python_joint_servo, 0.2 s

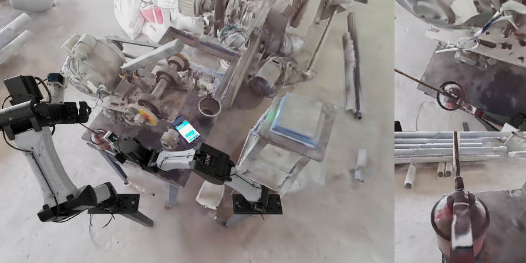R joints 74 134 95 24 14 2, 224 314 137, 49 84 -25, 87 -50 2, 16. L joints 24 70 105 -88 16 19, 238 368 366, 63 -1 -78, 0 -100 1, 95. Camera -171 -41 978, 48 -1 -88, 0 -100 1
right.servo_j([1.288, 2.346, 1.654, 0.426, 0.236, 0.035])
right.gripper.move(0.016)
left.servo_j([0.427, 1.228, 1.832, -1.541, 0.271, 0.329])
left.gripper.move(0.095)

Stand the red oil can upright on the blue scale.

right.servo_j([1.326, 2.267, 1.618, 0.382, 0.266, 0.046])
right.gripper.move(0.000)
